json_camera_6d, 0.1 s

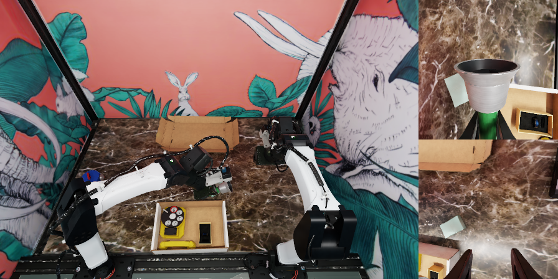R 197 76 821, -21 27 94, 98 3 21, 42. L 18 189 783, 55 46 70, 16 76 -63, 21. Camera 870, 0 -64 -77
{"right": {"position": [0.197, 0.076, 0.821], "rotation": [-0.026, -0.963, 0.267, 0.978, 0.031, 0.206], "gripper": 0.042}, "left": {"position": [0.018, 0.189, 0.783], "rotation": [0.816, -0.461, -0.347, 0.162, 0.760, -0.629], "gripper": 0.021}}

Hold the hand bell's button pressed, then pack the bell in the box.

{"right": {"position": [0.206, 0.081, 0.814], "rotation": [-0.154, -0.975, 0.160, 0.985, -0.138, 0.108], "gripper": 0.042}, "left": {"position": [-0.010, 0.227, 0.774], "rotation": [0.944, -0.250, -0.216, 0.077, 0.803, -0.591], "gripper": 0.000}}
